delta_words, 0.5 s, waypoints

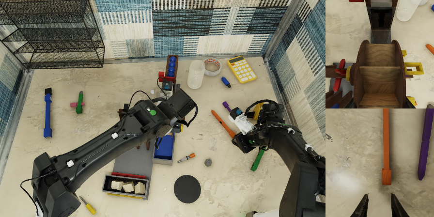R 276 790 308, -24 92 31, 85 5 52, 34. L 3 662 334, 6 85 52, 99 1 -12, 58. Camera 827, -1 87 49, 100 1 0

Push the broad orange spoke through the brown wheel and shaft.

R right 4 up 18 away 9 tipaway 17 ccw 1 tipleft 7 open 1 L right 0 close 41
